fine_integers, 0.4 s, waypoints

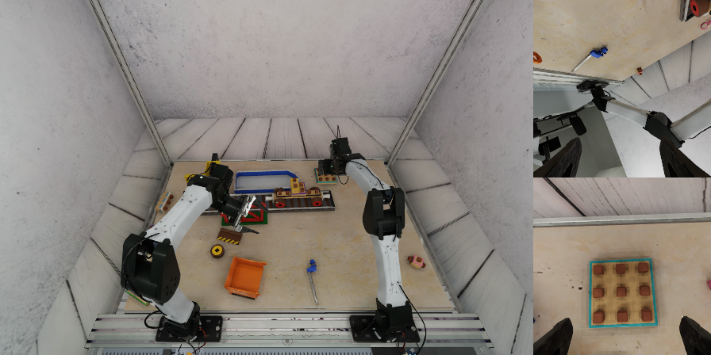R 617 -234 88, 60 0 -80, 0 -100 0, 92. L 264 79 223, -13 -83 -55, 82 -40 41, 72. Camera -125 54 880, 66 1 -75, 0 -100 -1
61704,-23366,8765,-29792,-3,-9960,9158,26440,7928,22298,20120,9715,-6938,7204

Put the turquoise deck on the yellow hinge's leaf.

62273,-23144,7229,-29742,-208,-9941,9238,26448,7922,22290,20128,9714,-6921,7252
